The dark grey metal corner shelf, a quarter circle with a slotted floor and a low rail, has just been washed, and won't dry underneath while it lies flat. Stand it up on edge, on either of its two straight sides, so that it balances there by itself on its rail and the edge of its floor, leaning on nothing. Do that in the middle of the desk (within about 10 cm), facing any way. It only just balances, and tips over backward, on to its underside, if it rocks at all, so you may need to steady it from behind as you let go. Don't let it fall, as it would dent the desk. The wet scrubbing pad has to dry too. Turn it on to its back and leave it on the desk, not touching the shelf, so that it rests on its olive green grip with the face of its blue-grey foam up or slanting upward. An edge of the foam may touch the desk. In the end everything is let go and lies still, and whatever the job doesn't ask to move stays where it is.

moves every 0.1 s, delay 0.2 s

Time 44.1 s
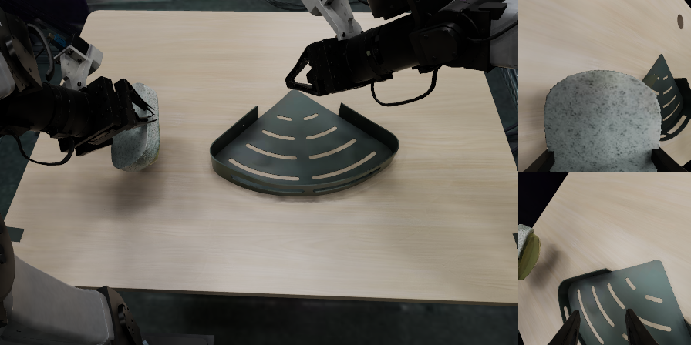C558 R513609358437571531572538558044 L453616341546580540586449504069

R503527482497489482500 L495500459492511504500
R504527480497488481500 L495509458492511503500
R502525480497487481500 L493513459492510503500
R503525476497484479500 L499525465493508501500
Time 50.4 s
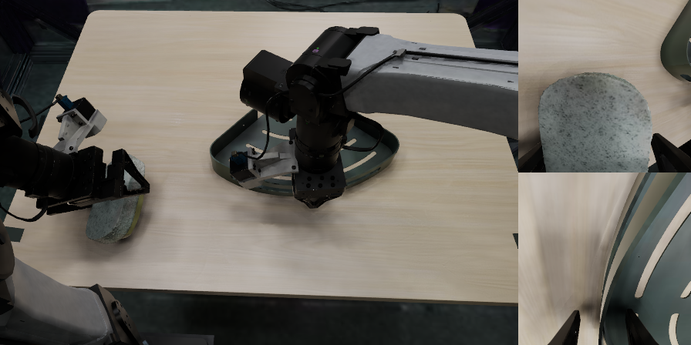C558 R519636328504600498495502600044 L448629322545587521589455495092

R497493502 L493467497
R497493502 L493465498
R497493502 L493459499
R498494501 L497461496
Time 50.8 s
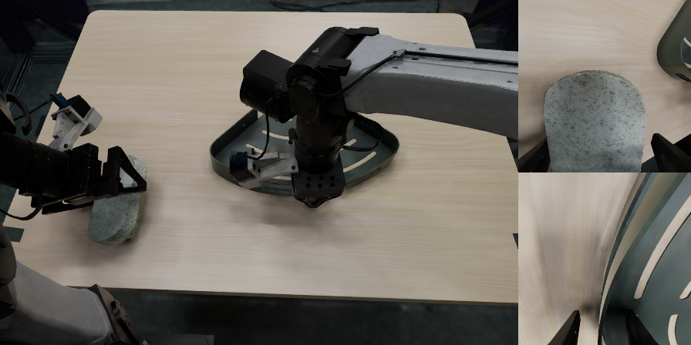C558 R518636328504600498494502600044 L446624322544587523589455496092

R499496500 L497462495
L498465495
L500474494
L502477493
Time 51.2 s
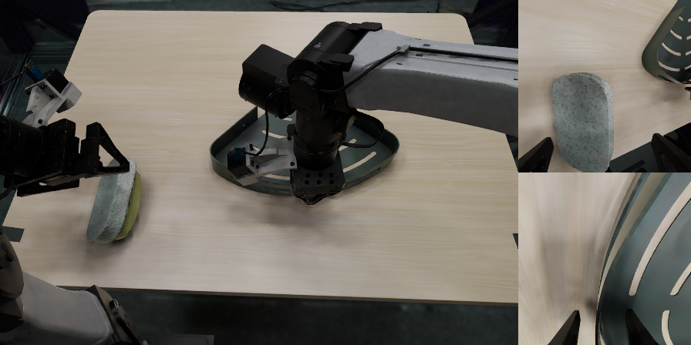C558 R517634329502600499494501600044 L444614323544587523589455496092

R502501500 L501479494
R502501500 L500479496
R502501500 L499480497
L500481497
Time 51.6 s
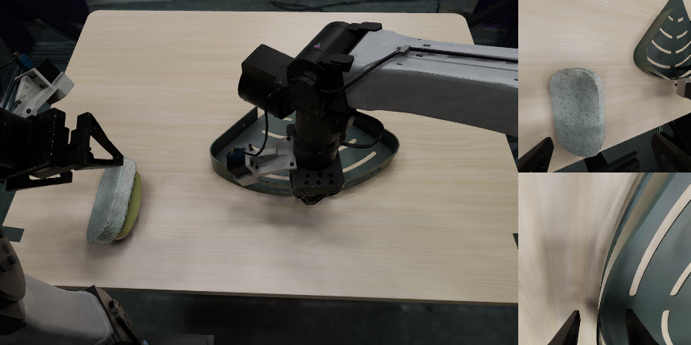C558 R517634329502600499494501600044 L444610321546586522589454496092

L500482497
L500482497
L499483498
L499486498
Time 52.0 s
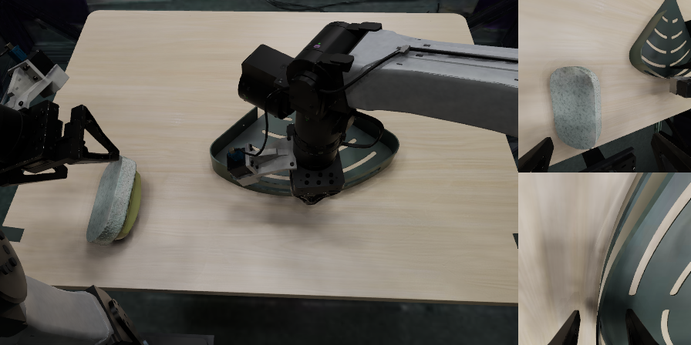C558 R518634329502600500494501600044 L444606321546586521589454496092

L499489498
L500491498
L499491499
L499491499
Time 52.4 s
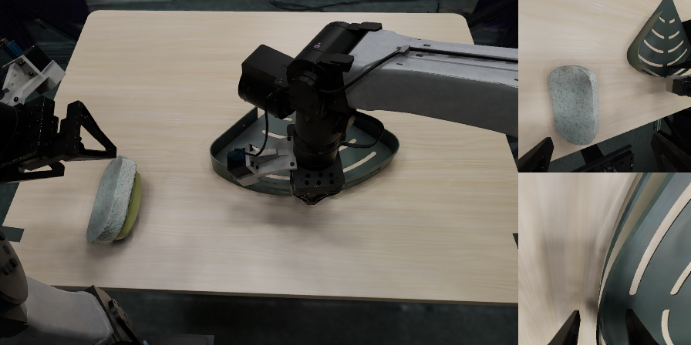C558 R518634329503600500494501600044 L444605321546586521588454497092

L499491500
L499492500
L499496499
L500499499
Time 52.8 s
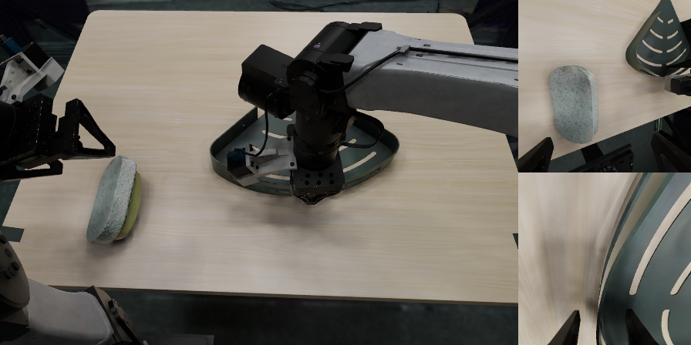C558 R518634329503600500494501600044 L444603321545586523589455495092

hold
hold
hold
R501501500500500500460
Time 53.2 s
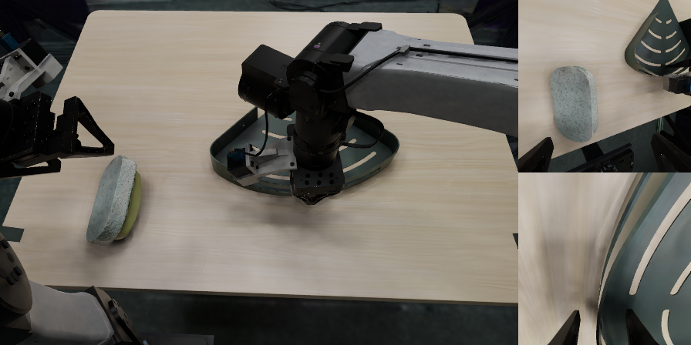C558 R518634329503600500494501600044 L444603320545586522589455495092

R501501500500500500460
R500501500500500500477
hold
hold
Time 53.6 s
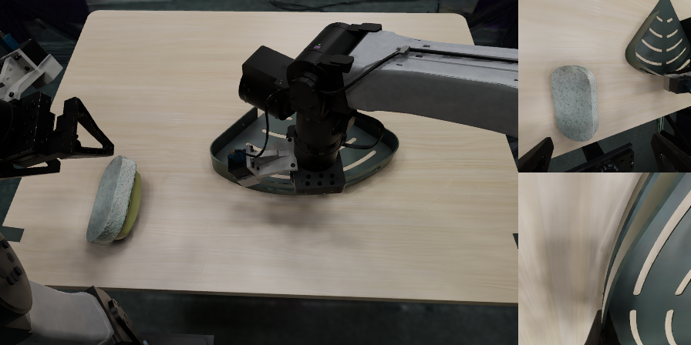C558 R518634328503600499494501600002 L444603320545587522589455495092

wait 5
R498485502499502503499
R497470504498503506499
R497469502498503506499
R494458506496505512499
R491450509494508517499
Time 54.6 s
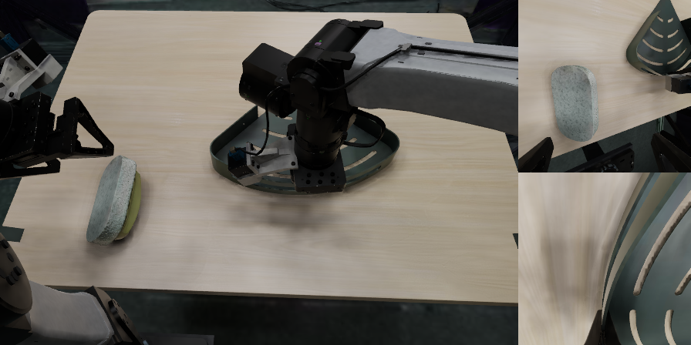C558 R518632328502600497494503600002 L444603320545587522589455495092

R491456509496507516499
R488451510496508519499
R487449508494509521499
R484447509492510525499
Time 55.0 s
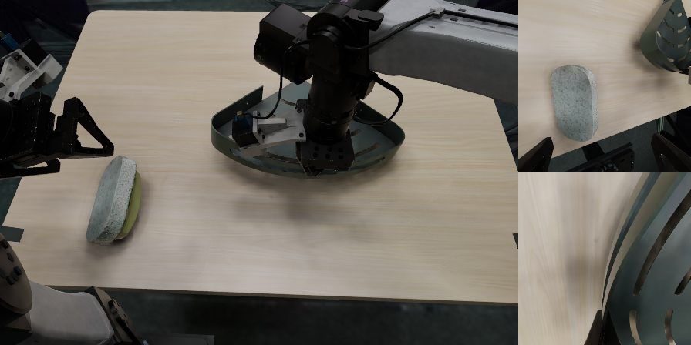C558 R518623332490599492501508600002 L444603320545587522589455495092

R481443509492511527499
R482442512492511528499
R480442512492511529499
R479445511492511530499
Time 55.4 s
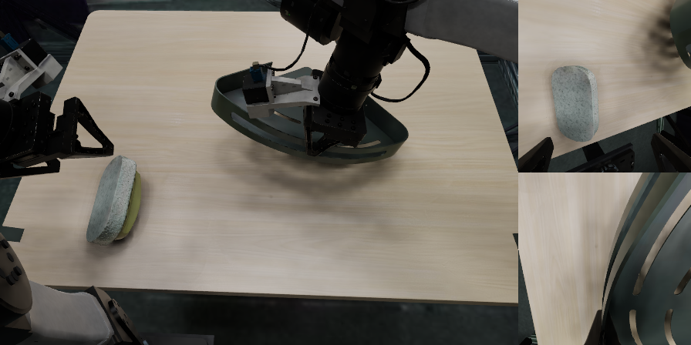C558 R517613334472595485510519598002 L444603320545587522589455495092

R477446511492511531499
R477450511493510531499 L505500514501498496495
R478454511493509530499 L510499529503496493495
R479461510495506525499 L510499532503496492492
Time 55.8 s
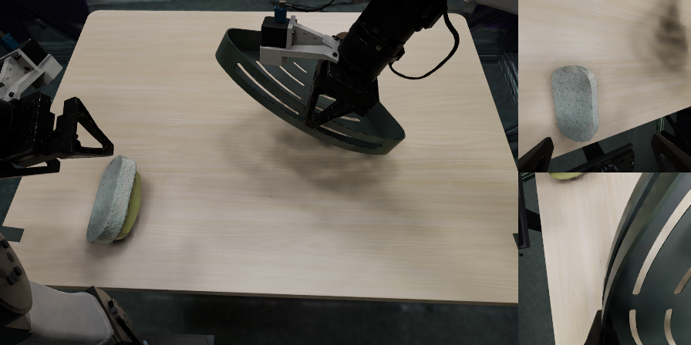C558 R515603337450585482517530594002 L444603321544587522589455495090

R479463510496505524499 L514498539504495489492
R480464510497505524499 L517496541505494487492
R481463509497505525499 L521495546505494485492
R484464509500504521499 L517495536504495488492
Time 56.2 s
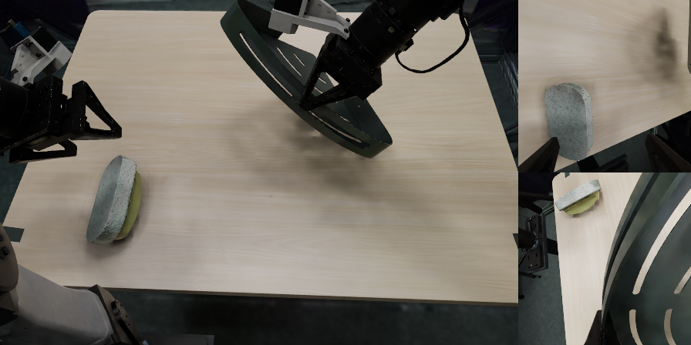C558 R513599339435574480521542588002 L449604332551582526585448497077

R483462511501504523499 L519494535504495487492
R482461511501504524499 L522494536503495485492
R483461511500504525499 L528494541503496483492
R484462511502503522499 L521495533502497486492
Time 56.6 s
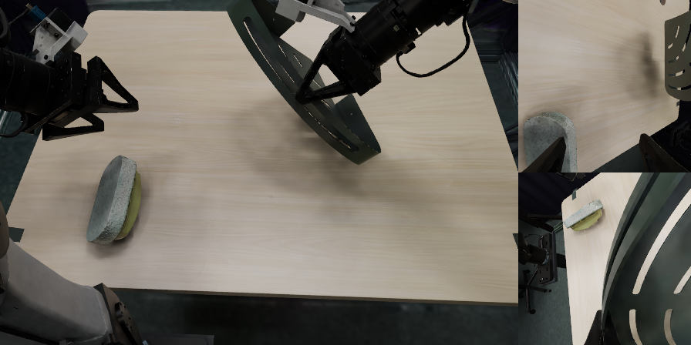C558 R512597340427566481522548585002 L454603340557577529580440499066

R484462512502503523499 L524494531502497486492
R484461512502503524499 L527493532501497484492
R484461512502504525499 L534493536500498482492
R485461511504502522499 L527494529500499485492
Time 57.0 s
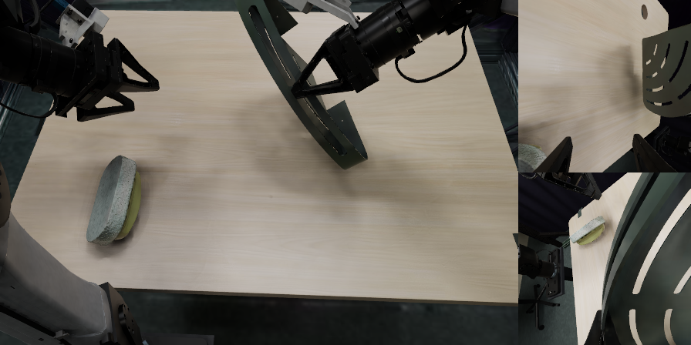C558 R511596342419557484523556580002 L461603348566569530572431501054

R485460512504502523499 L528494527500500485492
R485459513504503525499 L531492526499500483492
R487460513504504526499 L536493529498501482492
R487462514503505528499 L543494526497502481492
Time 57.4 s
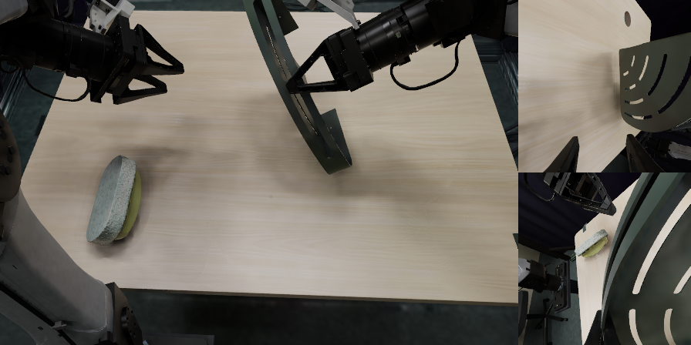C558 R509596344413547487522562575002 L470602356574561529563422502042

R486460515504505529499 L542493523497503482492
R487457514506504528499 L535492519498502485492
R487456515507504528499 L529493515499501488492
R489461514506504527499 L525494512499500491492
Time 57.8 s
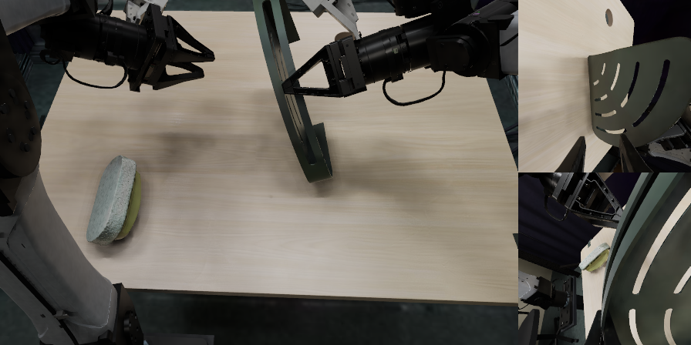C558 R507598346406533493520571568002 L483602362583551523551414505030

R490468513506504526499 L523496509499500492492
R492474511507502521499 L517499506499500494492
R493483509507501517499 L514501503499500495492
R494487507507501514499 L512502501499500496492
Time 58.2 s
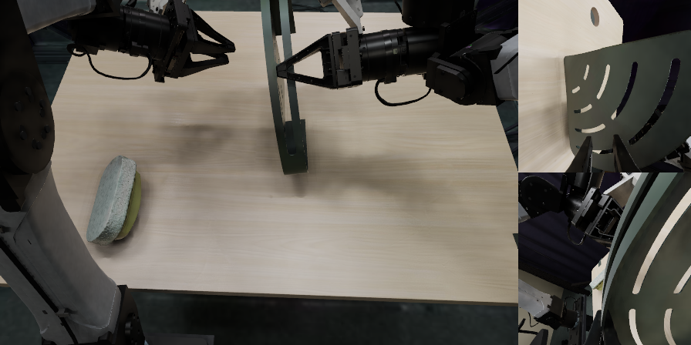C558 R505594349401516499512575565002 L490600365586546523546412505018

R495489506508501513499 L513502500500501497494
R496491506508501511499 L513501499500501497495
R496493506508502511499 L512500499501501497495
R496493506508502510499 L511500499501500498495
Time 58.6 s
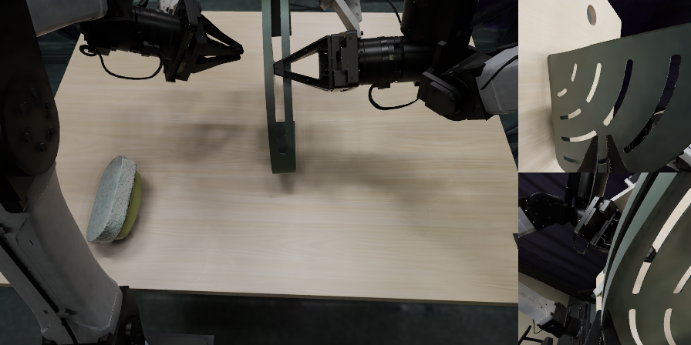C558 R504595350401510500508577563002 L493601365586545523545411506005

R497492506509502510499 L509499499
R498492506508501508499 L507497500
R498492504508501507499 L504496500
R498491504508500506499 L502496500503500499506
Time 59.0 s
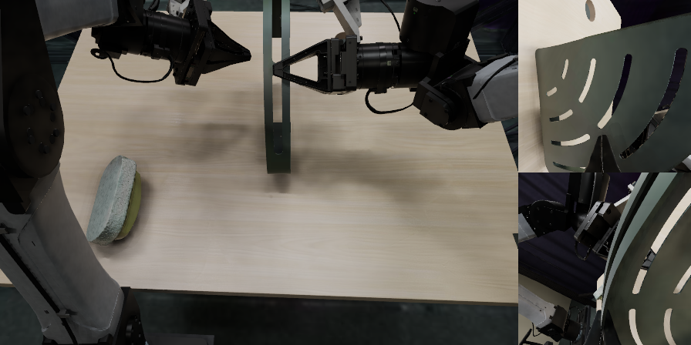C558 R504596351400507501506577563002 L496602365587545522544410508000

R498491503508500506499 L501496499
R498491504508500506499 L501496498
R498491503507500506499 L501496498
R498490502506500505499 L501496499
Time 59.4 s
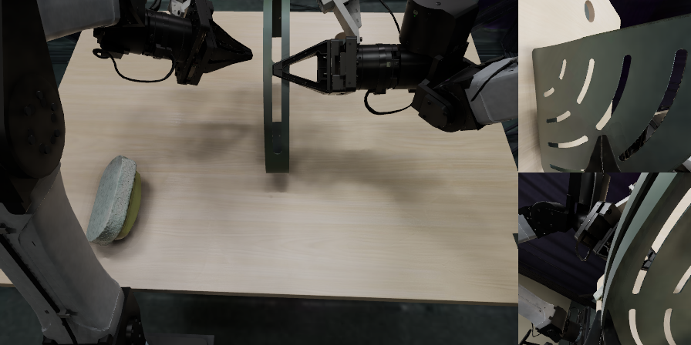C558 R504596351400506502505577564002 L496602365587544522544410508000

R499489502505500504499 L501497500
R499488501505500503499
R499489501504500503499
R499491501503500502499
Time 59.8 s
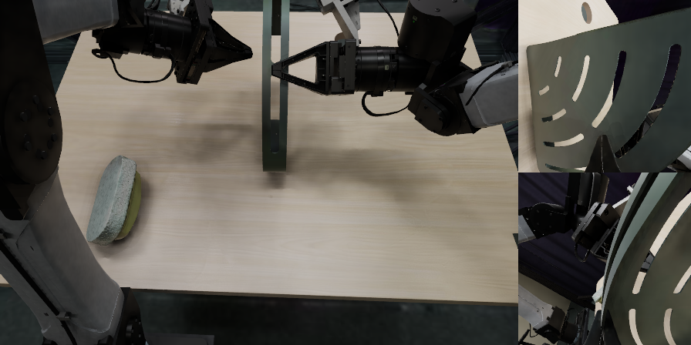C558 R503596351400503502503575566002 L496601365587544523544410505000

R499493501503500502499
R499495501
R500497501
R500500500
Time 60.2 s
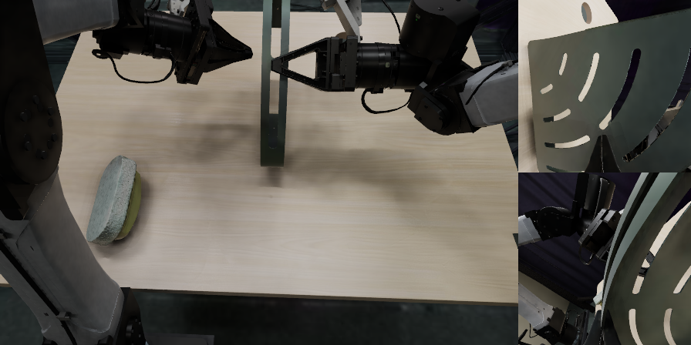C558 R503594351400501502502573568002 L496601365587543523544410505000

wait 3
R501504500498500499499
R501507500
R502509500497500499499
R501511499497500499499
R501512499497500499499
R501513498
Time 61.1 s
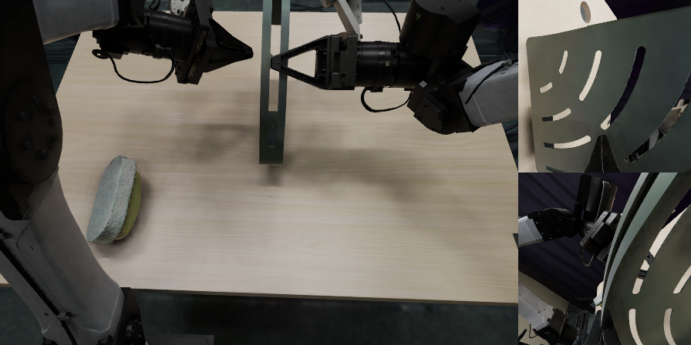C558 R503594352400501502502573568002 L496601365587543523543410505000

R501513499
R501514498
R501514498
R502514498
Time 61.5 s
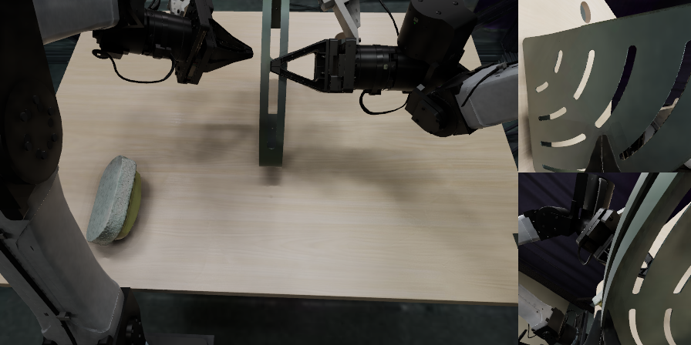C558 R503596352400500502502573568002 L496601365587543523543410505000

R502515497
R502515497
R502516497
R502517497497500499499
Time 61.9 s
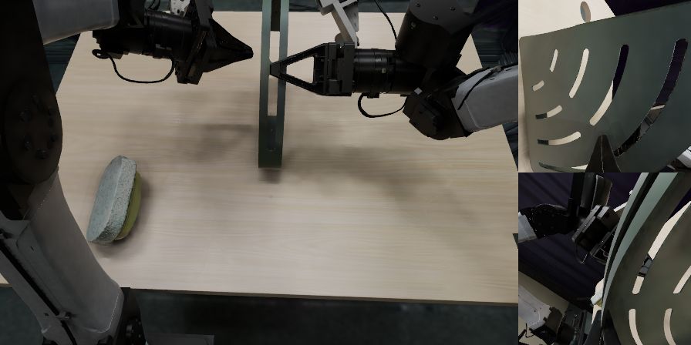C558 R503597352400500502501573568002 L496601365587543523543410505000

R502518496497500499499
R502518496497500499499
R503519496496500498499
R503518497496500498499
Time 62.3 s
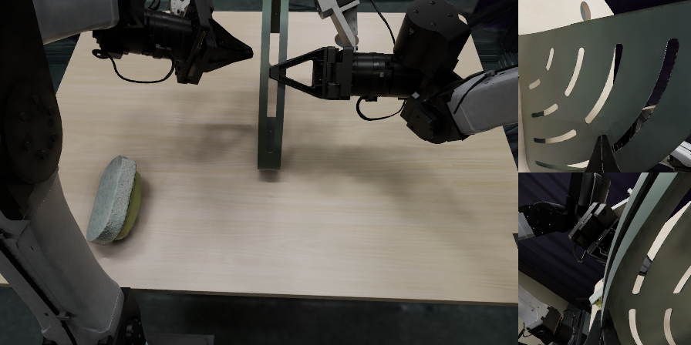C558 R503599352400499502501572569002 L496601365587543523543410505000

R503517497495500497499
R502517496495500497499
R502517496494500497499
R502517496494500497499
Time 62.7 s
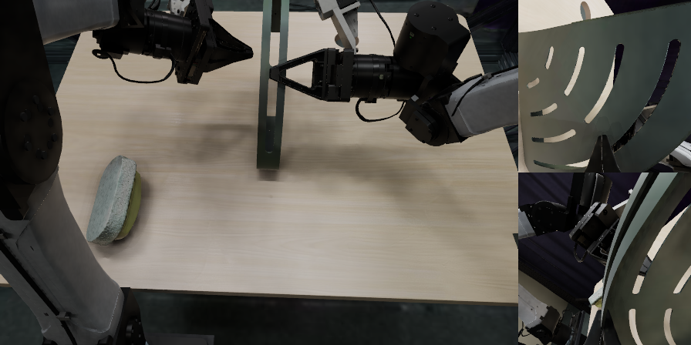C558 R503599352400498502500572570002 L496601365587543523543410505000

R503517497495500497499
R502517497494500497499
R501516498494500496499
R501516498494500496499
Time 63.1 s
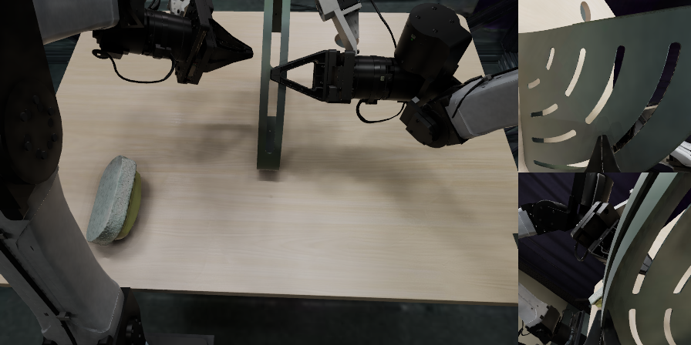C558 R503599352400497502499571570002 L496601365587543523543410505000

R501516499494500496499
R501516500494500496499
R500500500500500500499
hold
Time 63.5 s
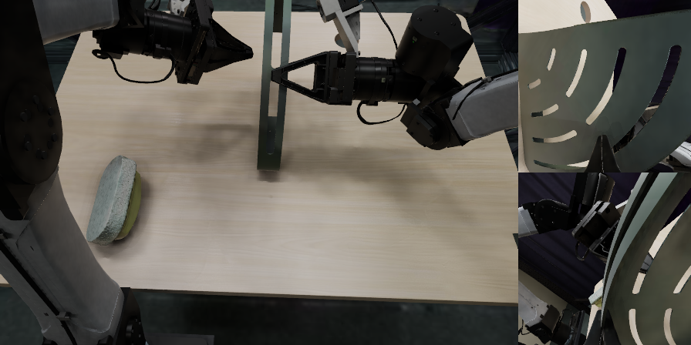C558 R503599351400497502499571571002 L496601365587543523543410505000

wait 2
L503500500
L505500500
L507500500
L507499501
L507498503
L506497504
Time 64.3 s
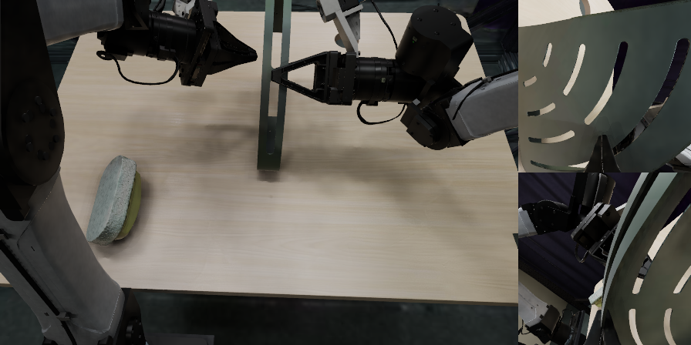C558 R503599351400497502499571571002 L498601364588543521543410506000

L506497504
L506497504
L508497504
L500500500500500500500
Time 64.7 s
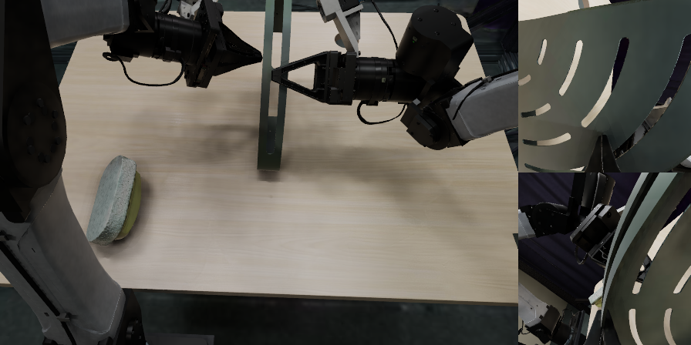C558 R503599352400497502499571571002 L499601364588543522543410507000

L500500500
hold
hold
hold
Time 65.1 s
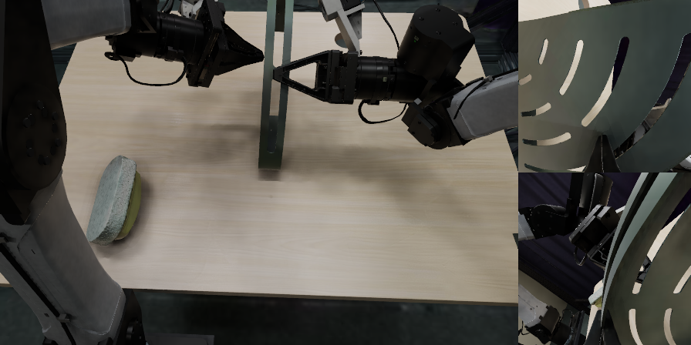C558 R504599352400497502499571571002 L500602364587543522543410507000

R499500500500500500540
R499500500500500500540
R500498500501500500529
R500493500503500502500
R500491500504500502500
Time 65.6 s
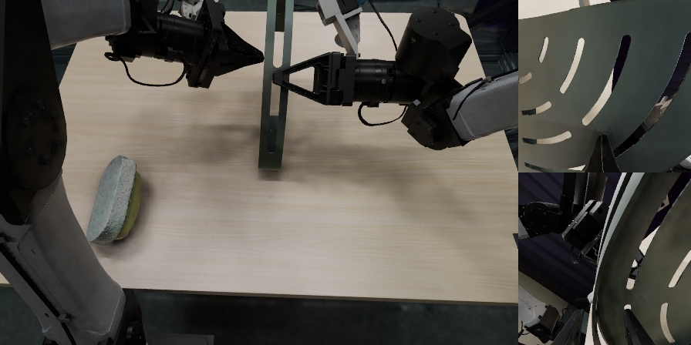C558 R504601352400499502501573568042 L500602364588543521543410508000

R500490500504500503500 L500499502
R500491500504500503500
R500491500503500502500
R501493500
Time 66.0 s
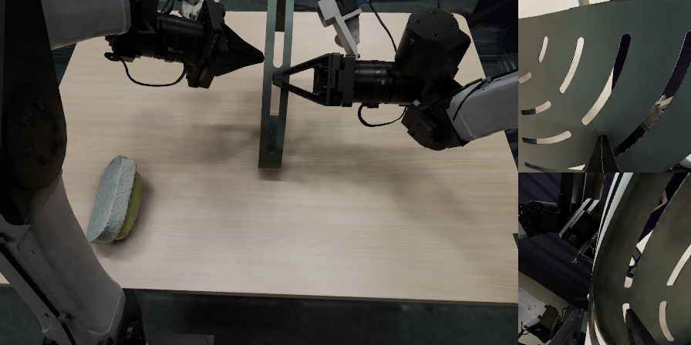C558 R504601352400499502501573569044 L500602363588543521543410507000

R501495500
R512495499 L499499502
R523495499 L498500502
R532492498 L497500501
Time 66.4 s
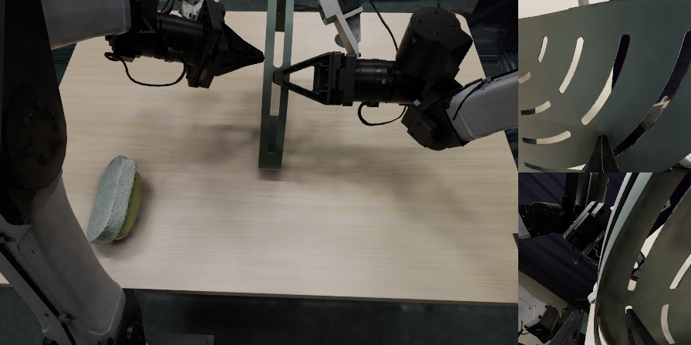C558 R504600352400498502500572570044 L500601364588543521543410507000

R536482500 L496502500
R535466499504499503500 L495502500
R531458496504498503500 L494503500
R528457494503497503500 L493503500
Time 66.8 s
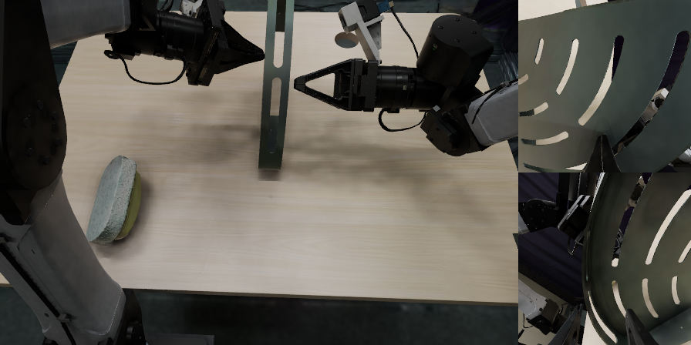C558 R514602353400500505503573568044 L500601364588543521543410505000

R527461493502497501500 L492504500
R518475493 L492504500
R510487494 L493504500
R504497495497498499500 L493504500
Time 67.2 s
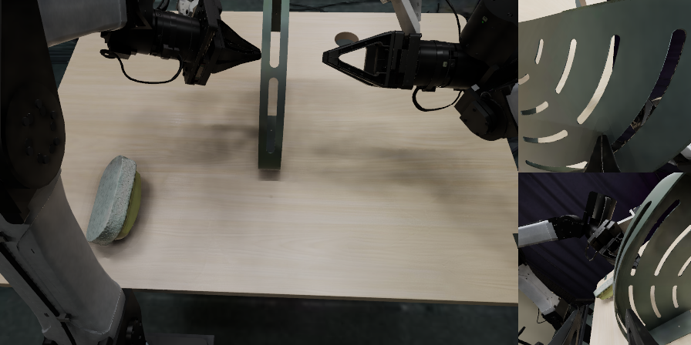C558 R522590352400496504500569572044 L499600364588543521543410505000

R502500496496499499500 L492504500
R503499497497499499500 L491503501
R502498497 L491503501
R502497498 L489504500
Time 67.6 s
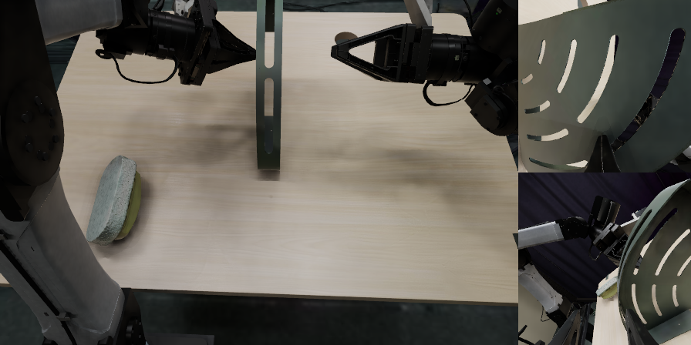C558 R523590352400496503500570571044 L497600364588543521543410505000

R501496498 L487505499
R501496499 L479497500498499501519
R501498499 L476490501498499501519
L475486500498499500512
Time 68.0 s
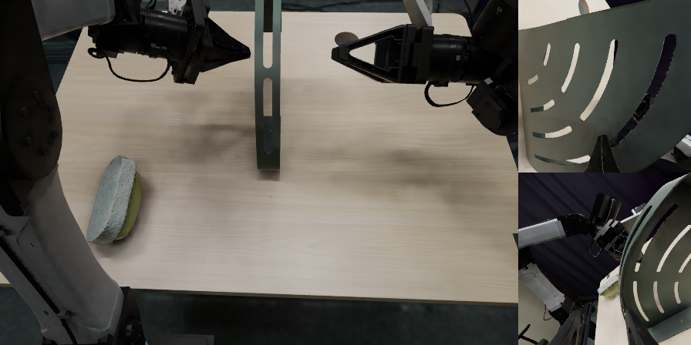C558 R523589351400497502500571570044 L494600364588542521542410505007

L482491496
L487496493495501500525
L490498493495501500525
L491497494496500500513
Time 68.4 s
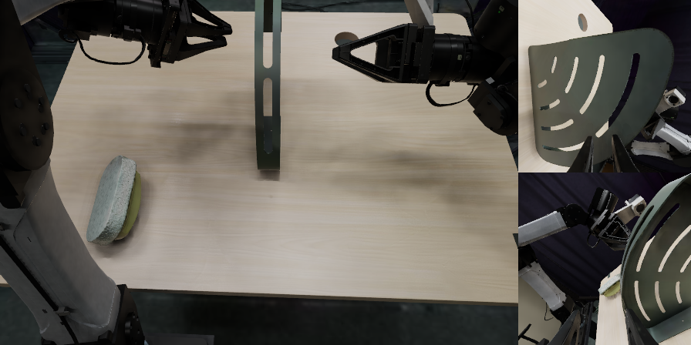C558 R523589351400497502500571570044 L487594366588542523543410503031

L491497494496500500500
L492497495496500499500
L492496496497500499500
L492497496497499499500
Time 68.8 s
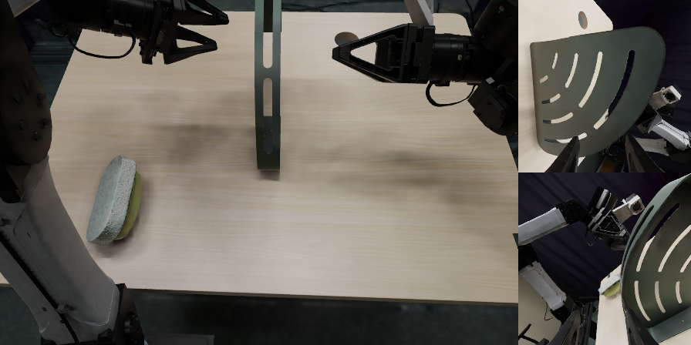C558 R523589351400497502500571570044 L486591365588543522543410503044

L492499496496499500500
L494501497496499500500
L495502498497499500500
L496505498497499500500
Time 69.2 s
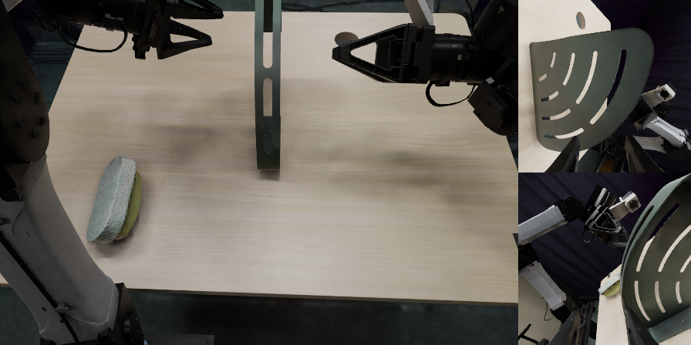C558 R523589351400497502500571570044 L484589365588542522543410503044

L496505498496499500500
L496505498496499500500
L496505499497499500500
L497505499
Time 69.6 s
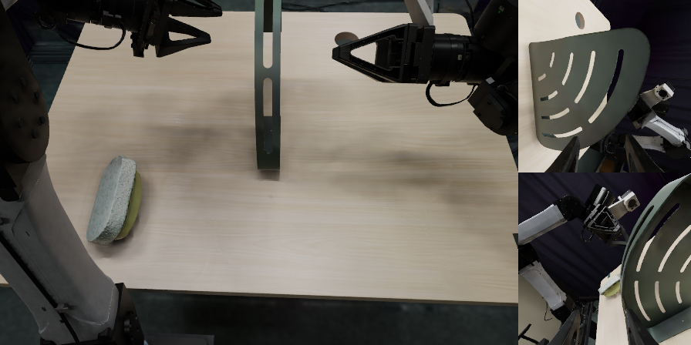C558 R523589351400497502500571570044 L484589365588543522543410504044

L498503499
L500503499
L500503499
L500502499
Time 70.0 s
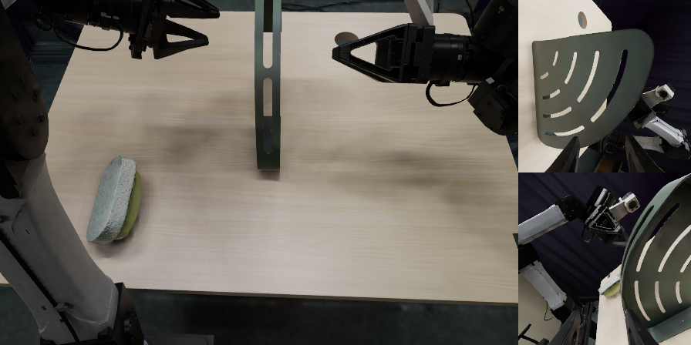C558 R523589351400497502500571570044 L483589365588543522543410506044

L500502499
L500502499
L500502499
L500502499
L500502499
L500502499
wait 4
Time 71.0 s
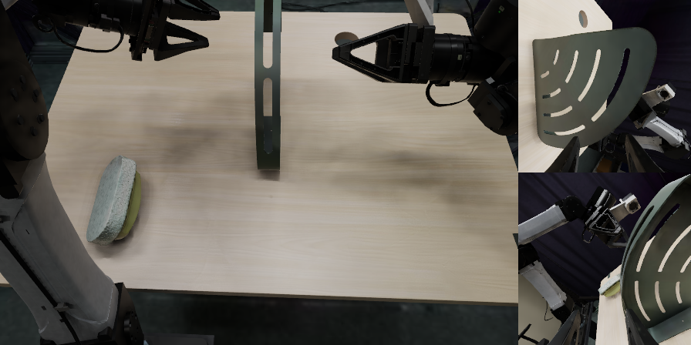C558 R523589351400497502499571570044 L483590364588543522542410506044

hold
hold
hold
hold
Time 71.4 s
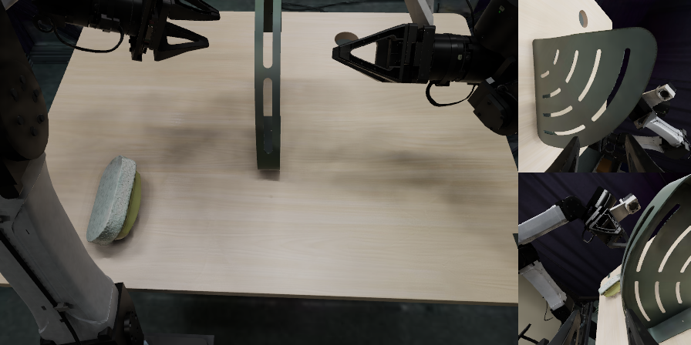C558 R523589351400497502499571570044 L483590364588543521542410506044

hold
hold
hold
hold
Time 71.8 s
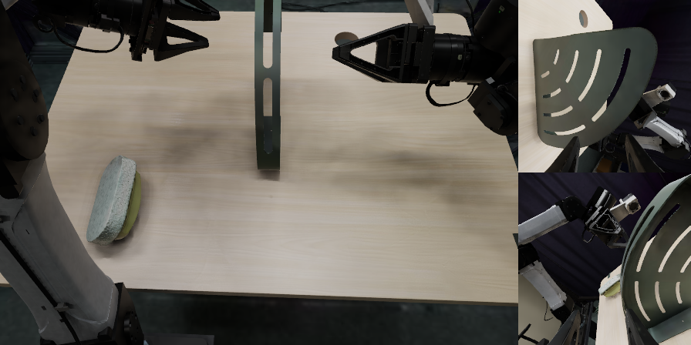C558 R523589351400497502499571570044 L483590364588543522543410506044

hold
hold
hold
hold
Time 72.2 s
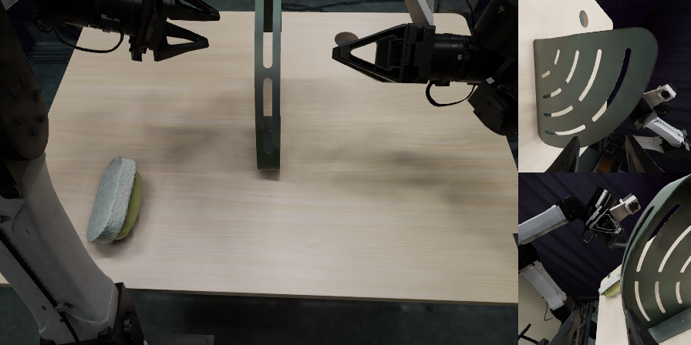C558 R523589351400497502499571570044 L483590364588543522543410506044

done
